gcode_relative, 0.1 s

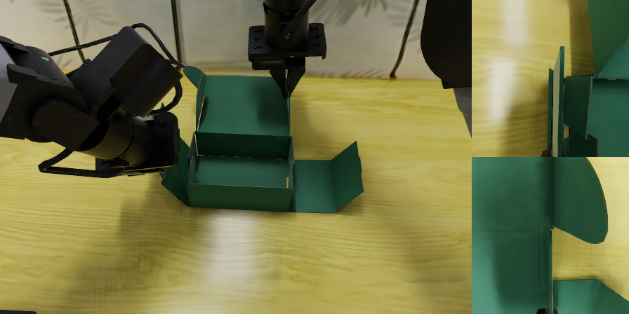R 358 -71 106, 3 -9 -100, 0 -100 9, 2. L 244 99 73, 53 -21 -82, -2 -97 24, 2. Camera -148 -21 514, 67 3 -75, 5 -100 0

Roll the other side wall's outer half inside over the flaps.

T1 G91 G1 X0.2 Y0.4 Z0.3 A-0.1 B0.4 C-0.1 S0.0
T2 G91 G1 X0.1 Y-5.7 Z2.7 A0.0 B0.0 C0.0 S0.0
